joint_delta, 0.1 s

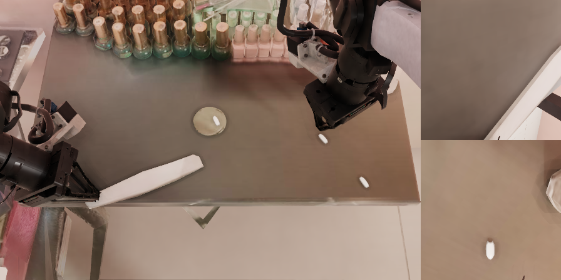R joints 6 116 88 -59 -1 -29, 391 -184 59, 6 2 -100, 57 -82 1, 32. L joints 10 111 58 -50 41 17, 280 169 15, -5 -67 -74, -1 -74 67, 1. Camera 3 3 703, 47 -1 -88, 1 -100 2

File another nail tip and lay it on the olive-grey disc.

R501512483533494501501 L500509495505482501501
